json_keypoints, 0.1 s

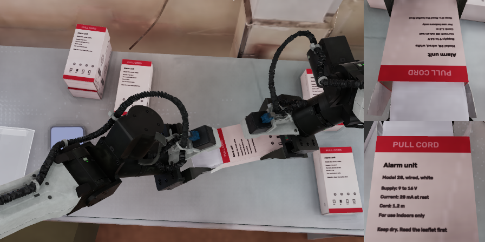R 260 -149 114, -16 61 -78, 97 25 0, 65. L 225 -34 117, 21 -78 -59, -96 -27 0, 54. Camera 57 -6 801, 32 1 -95, 3 -100 0
{"right": {"points": [278.8, -221.8, 207.1, 219.0, -159.6, 113.4, 301.5, -138.1, 113.7]}, "left": {"points": [199.6, 59.0, 188.5, 189.4, -43.9, 117.2, 260.9, -24.3, 117.2]}}

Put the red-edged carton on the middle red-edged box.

{"right": {"points": [278.7, -221.9, 207.5, 220.2, -158.7, 114.3, 299.8, -138.2, 114.5]}, "left": {"points": [207.7, 56.1, 185.0, 194.2, -45.5, 113.3, 263.1, -29.8, 112.8]}}
